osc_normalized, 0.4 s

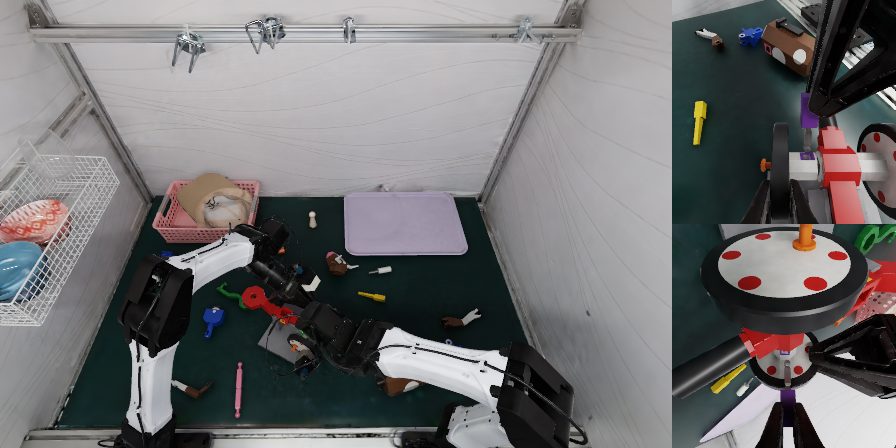R 237 -46 142, 67 20 -71, 38 73 57, 10. L 291 -5 113, -37 -74 -56, -89 45 -1, 12. Camera -125 -61 900, 65 -1 -76, -1 -100 0

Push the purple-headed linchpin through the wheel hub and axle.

[-0.002, -0.003, 0.001, 0.000, 0.000, 0.000, 1.00, 0.001, 0.000, -0.001, -0.008, -0.001, -0.003, 1.00]
